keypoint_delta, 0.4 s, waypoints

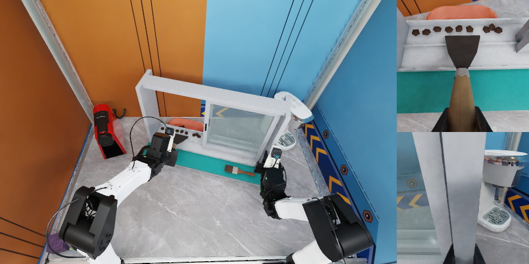R 319 740 474, 24 10 97, 97 0 -24, 17. L -98 776 497, 19 71 68, 96 1 -28, 27. Camera 901, 3 78 62, 100 -3 0

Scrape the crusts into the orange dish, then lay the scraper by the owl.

R498500500514496496481497505 L501508503470496512521497496
